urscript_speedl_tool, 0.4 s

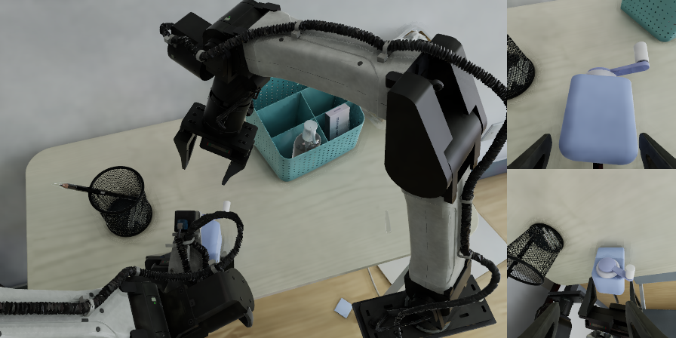R -69 592 372, -30 91 -28, 93 22 -30, 61. L -85 683 262, 5 65 76, 100 -4 -3, 82. Camera 739, 1 85 53, 100 -1 0

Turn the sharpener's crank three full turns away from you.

speedl(in_tool([-0.002, -0.001, -0.013, 0.12, -0.21, 0.09]), a=5) # right
rq_move(163) # right
speedl(in_tool([0.034, -0.005, 0.053, 0.01, 0.00, 0.02]), a=5) # left
rq_move(33) # left
